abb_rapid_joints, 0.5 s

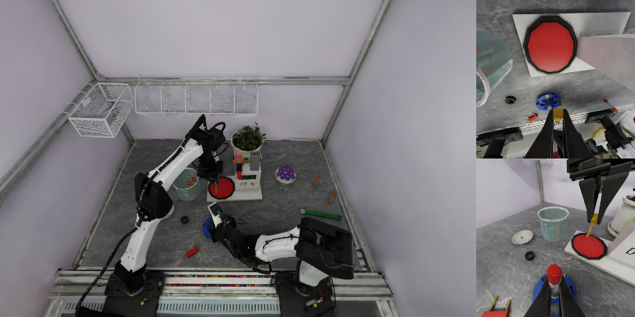R joints 71 89 29 35 33 15, 214 33 127, 77 55 -31, 58 -82 -2, 11. L joints -33 134 138 -93 13 -32, 354 29 155, -12 -19 -97, -1 -98 19, 11. Camera -132 -64 886, 64 0 -77, 0 -100 0
T_ROB_R: MoveAbsJ [71.4,88.5,29.4,34.8,33.2,15.2], vmax, fine, tool0;
T_ROB_R: g_MoveTo 11.4;
T_ROB_L: MoveAbsJ [-33.1,134.4,138.3,-93.3,13.3,-32.5], vmax, fine, tool0;
T_ROB_L: g_MoveTo 11.0;

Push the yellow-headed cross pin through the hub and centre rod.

T_ROB_R: g_MoveTo 0.0;
T_ROB_L: MoveAbsJ [-34.2,133.2,116.7,-86.2,15.5,-35.9], vmax, fine, tool0;
T_ROB_L: g_MoveTo 0.0;
